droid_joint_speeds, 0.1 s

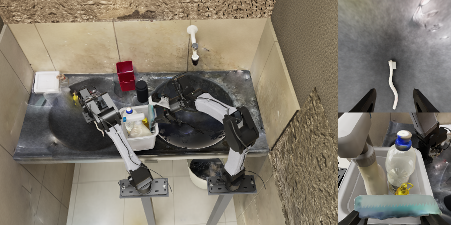R joints 33 94 68 -25 -50 -46, 264 140 188, -8 86 -50, 99 11 3, 67. L joints 33 140 92 -22 2 4, 429 461 -89, 29 15 -95, 46 -89 0, 54. Camera -437 95 1290, 54 -2 -84, -4 -100 0

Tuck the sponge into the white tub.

[-0.02, 0.00, 0.01, -0.02, -0.01, -0.03, 0.34, 0.00, 0.00, 0.00, 0.00, 0.00, 0.00, 0.40]
